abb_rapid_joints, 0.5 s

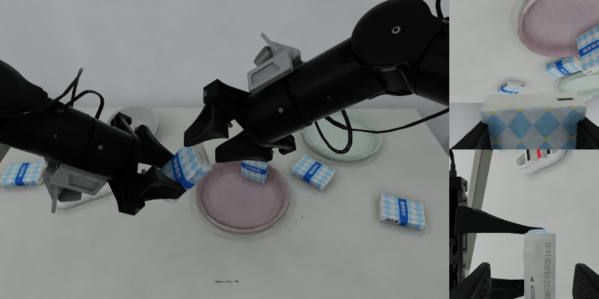R joints 30 95 -82 45 51 3, 302 43 252, 15 75 -64, 22 -66 -72, 53. L joints -14 82 -57 -47 51 -94, 295 96 205, 23 -66 -71, 96 29 4, 47. Camera 15 26 527, 71 0 -70, 0 -100 0
T_ROB_R: MoveAbsJ [30.4,95.3,-81.8,45.4,51.4,3.2], vmax, fine, tool0;
T_ROB_R: g_MoveTo 52.7;
T_ROB_L: MoveAbsJ [-14.3,81.9,-56.8,-46.6,51.0,-93.7], vmax, fine, tool0;
T_ROB_L: g_MoveTo 47.4;

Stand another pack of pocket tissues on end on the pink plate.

T_ROB_R: MoveAbsJ [33.1,98.6,-81.2,46.0,46.2,2.8], vmax, fine, tool0;
T_ROB_R: g_MoveTo 52.2;
T_ROB_L: g_MoveTo 27.8;
